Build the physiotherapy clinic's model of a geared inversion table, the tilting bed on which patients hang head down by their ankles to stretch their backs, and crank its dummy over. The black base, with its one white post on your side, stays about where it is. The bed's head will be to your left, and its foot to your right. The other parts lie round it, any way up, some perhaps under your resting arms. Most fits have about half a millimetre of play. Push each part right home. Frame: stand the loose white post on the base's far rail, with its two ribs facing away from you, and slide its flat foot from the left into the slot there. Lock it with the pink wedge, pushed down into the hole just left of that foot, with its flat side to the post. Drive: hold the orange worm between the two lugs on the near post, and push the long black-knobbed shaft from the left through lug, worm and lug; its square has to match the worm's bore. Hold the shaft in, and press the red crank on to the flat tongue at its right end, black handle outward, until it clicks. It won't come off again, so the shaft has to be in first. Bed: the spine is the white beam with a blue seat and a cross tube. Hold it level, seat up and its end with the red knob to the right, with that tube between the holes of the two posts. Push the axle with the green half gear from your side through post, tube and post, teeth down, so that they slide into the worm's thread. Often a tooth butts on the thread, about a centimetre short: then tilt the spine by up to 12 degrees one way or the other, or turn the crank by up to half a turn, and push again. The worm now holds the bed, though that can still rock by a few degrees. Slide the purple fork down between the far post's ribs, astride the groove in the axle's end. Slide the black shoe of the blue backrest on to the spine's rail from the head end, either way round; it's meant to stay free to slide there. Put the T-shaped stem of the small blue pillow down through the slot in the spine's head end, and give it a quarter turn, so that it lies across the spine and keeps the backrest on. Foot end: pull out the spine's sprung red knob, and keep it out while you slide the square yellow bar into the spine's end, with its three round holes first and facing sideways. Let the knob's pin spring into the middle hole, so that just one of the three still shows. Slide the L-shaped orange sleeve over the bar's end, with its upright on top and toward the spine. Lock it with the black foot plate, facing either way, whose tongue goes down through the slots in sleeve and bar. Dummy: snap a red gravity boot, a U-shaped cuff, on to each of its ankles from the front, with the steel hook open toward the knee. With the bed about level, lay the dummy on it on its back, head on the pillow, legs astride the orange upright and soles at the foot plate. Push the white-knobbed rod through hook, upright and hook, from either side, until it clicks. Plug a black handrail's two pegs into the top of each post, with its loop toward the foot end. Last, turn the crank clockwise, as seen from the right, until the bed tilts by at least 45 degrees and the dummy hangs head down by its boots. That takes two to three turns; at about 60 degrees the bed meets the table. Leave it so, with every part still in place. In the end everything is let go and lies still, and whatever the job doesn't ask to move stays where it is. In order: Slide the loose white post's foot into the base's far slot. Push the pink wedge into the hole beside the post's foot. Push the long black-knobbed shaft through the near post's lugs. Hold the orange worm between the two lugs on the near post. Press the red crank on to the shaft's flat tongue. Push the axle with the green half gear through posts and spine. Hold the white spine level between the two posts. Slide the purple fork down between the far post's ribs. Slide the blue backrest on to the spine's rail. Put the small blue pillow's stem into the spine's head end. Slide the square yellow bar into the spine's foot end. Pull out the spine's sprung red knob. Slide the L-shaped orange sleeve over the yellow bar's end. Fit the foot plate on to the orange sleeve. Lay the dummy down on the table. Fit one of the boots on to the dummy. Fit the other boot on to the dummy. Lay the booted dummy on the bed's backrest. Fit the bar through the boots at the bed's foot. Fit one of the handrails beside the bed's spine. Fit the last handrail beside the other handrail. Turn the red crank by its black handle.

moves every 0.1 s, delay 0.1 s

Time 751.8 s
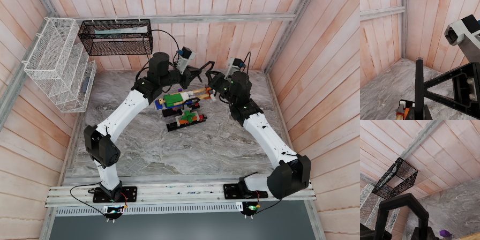C561 R527655389452514587562575522008 L517650385588520544546488412008

L502502499500501500493
L502501499
L502502499
L502502499
L502502499
L502502499
L502502499
L502502499
L502502499
L502502499
L502501499
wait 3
R500501500499501500523
R500501500499501500523 L501502500
R500501500499500500518 L501501500
R500501500
L500502502
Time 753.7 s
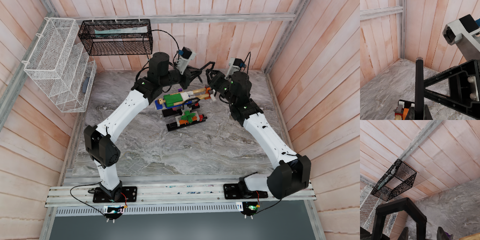C561 R527655389453514587563575521030 L517650385588520542545488412008

R498501499 L500502502
R500504491498497500500 L500502502
R502507484496496500500 L500502502
R506506478497497500500 L495510509500499505493
R509503474498497501500 L491518515500500509493
R501505485495495502500 L483531522499502515493
